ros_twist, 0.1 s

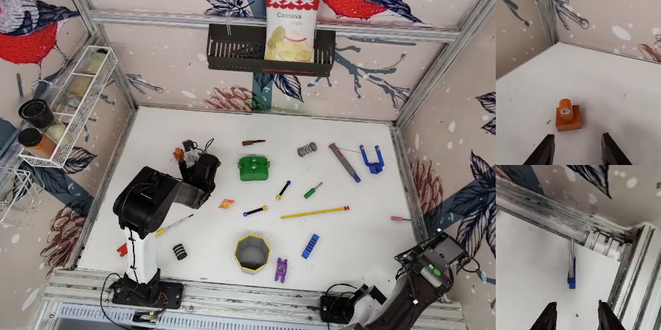R 113 -469 108, 22 -48 -85, -91 -41 0, 34. L 456 266 77, 79 53 -31, 54 -84 -6, 39. Camera -92 14 935, 53 3 -85, 8 -100 1

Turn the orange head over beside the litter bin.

right_twist: {linear: {x: 0.000, y: 0.000, z: 0.000}, angular: {x: 0.00, y: 0.00, z: 0.00}}
right_gripper: {position: 0.034}
left_twist: {linear: {x: 0.010, y: 0.023, z: -0.004}, angular: {x: -0.01, y: -0.06, z: 0.10}}
left_gripper: {position: 0.040}
